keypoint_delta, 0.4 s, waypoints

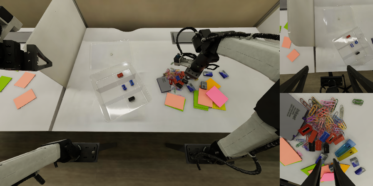R 267 486 321, 2 100 10, 60 -9 80, 28. L -340 257 222, 3 89 46, 100 -1 -4, 94. Camera 554, -1 91 41, 100 1 0

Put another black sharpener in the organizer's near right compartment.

R511539511507498480500505475 L500500500500500500500500500
